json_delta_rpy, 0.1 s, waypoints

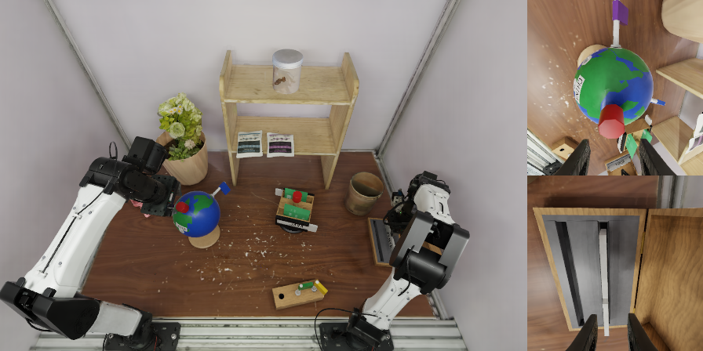R 291 -494 76, -1 -7 -100, -10 -99 7, 26. L 284 206 272, 34 -18 -92, 91 -17 37, 47. Camera -125 -42 883, 64 0 -77, 0 -100 0

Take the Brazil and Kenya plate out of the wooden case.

{"right": {"position": {"x": 1.5, "y": 6.2, "z": -9.2}, "rotation": {"roll": 3.4, "pitch": -0.9, "yaw": -0.2}, "grip": 0.27}, "left": {"position": {"x": 0.1, "y": -0.3, "z": -0.5}, "rotation": {"roll": 0.1, "pitch": -0.1, "yaw": 0.1}, "grip": 0.51}}
